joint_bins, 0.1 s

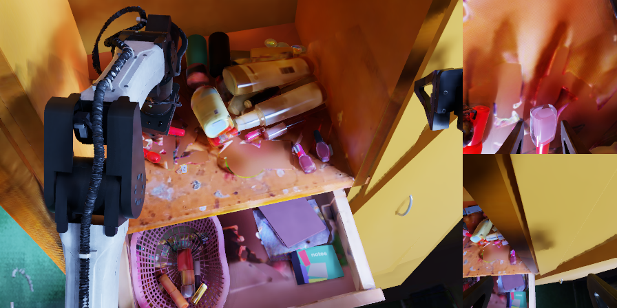R joints -18 52 65 -49 -17 -10, 273 -271 302, 83 2 -56, 1 -100 -3, 94. L joints -15 140 119 -57 -9 -83, 509 120 20, 24 10 -97, 91 -38 18, 39. Camera -59 75 705, 56 -10 -82, -18 -98 0

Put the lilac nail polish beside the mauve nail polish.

128 128 128 128 128 128 255 128 128 128 128 128 128 104
